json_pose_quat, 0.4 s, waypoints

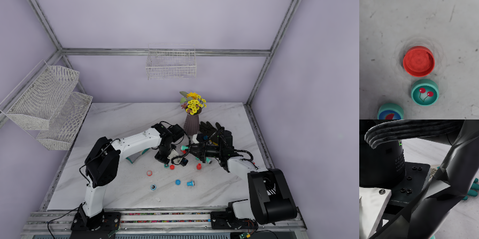R 275 -106 157, 24 94 -23, 97 -25 -1, 17. L 263 1 68, 1 -3 -100, -87 49 -2, 39. Camera -128 -52 866, 64 -1 -77, -1 -100 1
{"right": {"position": [0.275, -0.106, 0.157], "rotation": [0.383, -0.621, -0.477, -0.491], "gripper": 0.017}, "left": {"position": [0.263, 0.001, 0.068], "rotation": [0.003, 0.505, -0.863, 0.016], "gripper": 0.039}}

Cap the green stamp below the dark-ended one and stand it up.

{"right": {"position": [0.275, -0.105, 0.158], "rotation": [0.383, -0.622, -0.476, -0.490], "gripper": 0.000}, "left": {"position": [0.259, 0.007, 0.061], "rotation": [-0.001, 0.501, -0.866, -0.006]}}
